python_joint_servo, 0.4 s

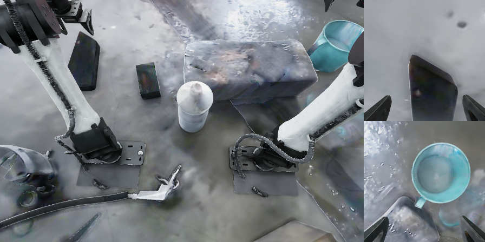R joints -22 106 106 -74 11 12, 362 -410 200, 18 -27 -94, -59 -80 12, 94. L joints 23 133 120 -77 0 21, 415 403 66, -1 0 -100, 2 -100 0, 93. Camera -78 4 547, 33 3 -94, 4 -100 -1
right.servo_j([-0.386, 1.850, 1.851, -1.292, 0.189, 0.209])
right.gripper.move(0.094)
left.servo_j([0.394, 2.326, 2.087, -1.344, -0.006, 0.374])
left.gripper.move(0.093)

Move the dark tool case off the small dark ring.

left.servo_j([0.366, 2.334, 2.122, -1.374, 0.004, 0.340])
left.gripper.move(0.094)
